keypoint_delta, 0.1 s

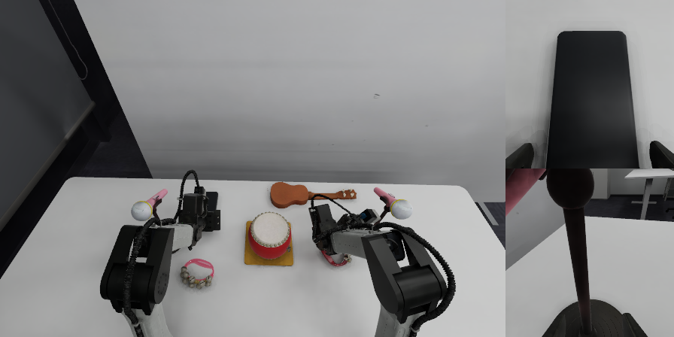R 369 737 417, 93 18 32, 32 5 -95, 44. L -181 813 507, 1 73 68, 100 0 -1, 93. Camera 840, 0 74 67, 100 0 0

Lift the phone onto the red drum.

R500500500499500504502500495 L501509503505503495496502497
